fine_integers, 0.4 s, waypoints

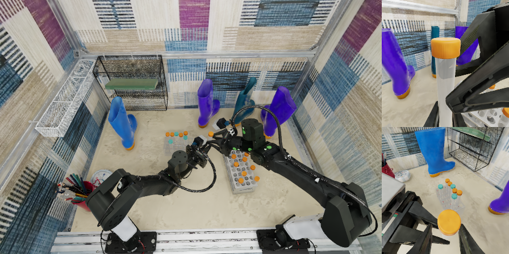R 332 -29 244, 45 80 -39, 87 -50 -2, 34. L 334 -18 201, 71 -70 -4, -70 -71 0, 14. Camera -114 60 889, 62 0 -78, -2 -100 -1
33234,-2934,24448,-19397,-11045,-12672,3439,33375,-1797,20088,18000,-7416,17360,1376

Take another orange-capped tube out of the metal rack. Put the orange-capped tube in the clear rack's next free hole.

33546,-2826,24238,-18516,-10717,-13641,3546,33370,-1792,20126,18000,-7416,17360,718
